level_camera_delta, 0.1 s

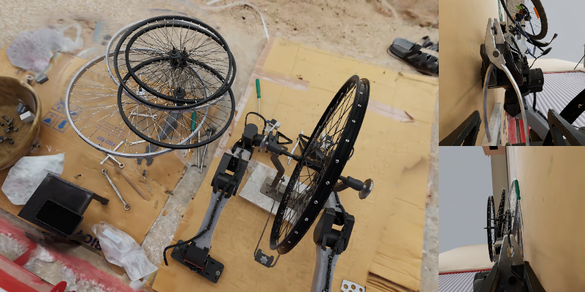R 366 991 488, -55 6 83, -1 100 -7, 25. L 296 972 442, 98 -1 -20, -2 -100 -2, 78. Camera 1040, 0 91 41, 100 0 0

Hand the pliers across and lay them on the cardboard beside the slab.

R552457494507509486475 L482469514509492499473
